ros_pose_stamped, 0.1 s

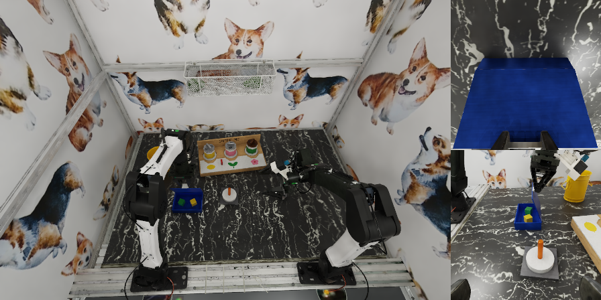R 299 -95 165, -3 97 -22, 100 3 -2, 90. L 328 226 122, -21 0 -98, -2 -100 0, 28. Camera -119 58 878, 64 -1 -77, -3 -100 -1
right_pose: {position: {x: 0.2995, y: -0.0954, z: 0.1650}, orientation: {x: -0.549, y: -0.557, z: -0.429, w: 0.452}}
right_gripper: {position: 0.0901}
left_pose: {position: {x: 0.3280, y: 0.2264, z: 0.1221}, orientation: {x: 0.995, y: -0.012, z: -0.104, w: 0.000}}
left_gripper: {position: 0.0277}

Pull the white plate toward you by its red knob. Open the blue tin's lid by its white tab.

right_pose: {position: {x: 0.2997, y: -0.0947, z: 0.1722}, orientation: {x: -0.541, y: -0.561, z: -0.437, w: 0.449}}
right_gripper: {position: 0.0904}
left_pose: {position: {x: 0.3277, y: 0.2251, z: 0.1229}, orientation: {x: 0.995, y: -0.009, z: -0.104, w: 0.001}}
left_gripper: {position: 0.0160}
